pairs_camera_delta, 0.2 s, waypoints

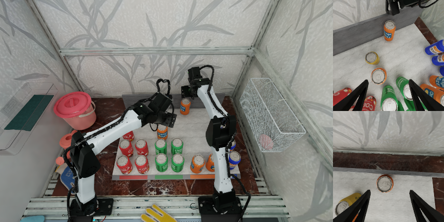R 147 -108 968, -4 6 100, 100 -5 4, 80. L 3 36 817, 34 9 94, 89 29 -35, 80. Camera 877, -1 -64 -77

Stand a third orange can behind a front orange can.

R: position x=-13 y=+6 z=+14 rotation rx=-1.5 ry=-0.2 rz=-0.4 grip=+1 | L: position x=-23 y=+15 z=+37 rotation rx=-3.2 ry=-8.0 rz=-1.8 grip=+1
